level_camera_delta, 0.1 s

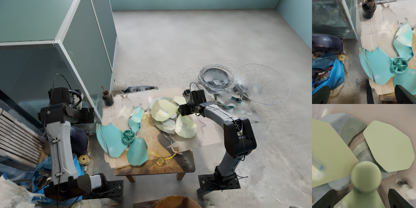R 172 897 575, -36 80 48, 91 18 38, 74. L -348 682 396, -4 88 47, 100 0 7, 92. Camera 987, -1 83 56, 100 1 0

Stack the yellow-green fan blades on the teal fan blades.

R500513504500502500499 L500500500
